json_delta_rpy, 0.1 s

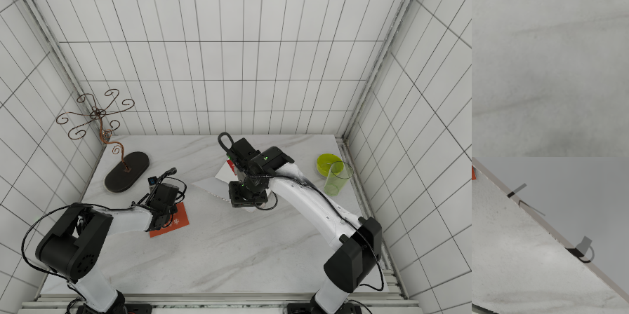R 262 -62 209, 10 28 -95, 18 -95 -26, 30. L 375 235 22, 66 27 -70, 37 -93 -1, 31. Camera -116 -53 876, 65 0 -76, 0 -100 0

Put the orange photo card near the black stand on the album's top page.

{"right": {"position": {"x": -9.4, "y": 7.7, "z": -5.7}, "rotation": {"roll": -1.3, "pitch": 0.5, "yaw": 2.7}, "grip": 0.34}, "left": {"position": {"x": -2.4, "y": 0.4, "z": -4.4}, "rotation": {"roll": 0.1, "pitch": 0.8, "yaw": -0.4}, "grip": 0.36}}
